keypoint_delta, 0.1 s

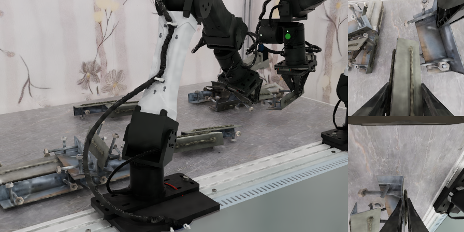R 352 312 1200, 14 99 2, 77 -9 -63, 9. L 207 316 1177, 42 78 46, 62 13 -78, 56. Camera 401, 0 30 95, 100 0 0

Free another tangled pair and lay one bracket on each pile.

R499496497516498494502498506 L497494505467498536517505472
